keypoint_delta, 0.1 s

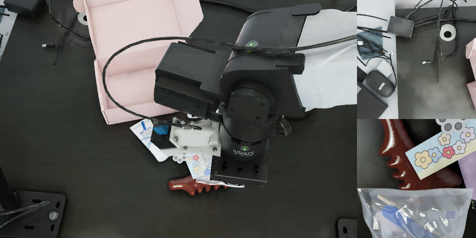R 80 482 175, 3 100 -2, 15 1 99, 47. L -298 258 400, 5 89 46, 100 -1 -9, 92. Camera 556, 0 89 46, 100 0 0

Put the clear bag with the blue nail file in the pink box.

R476466530494501550478499464 L500500500500500500500500500
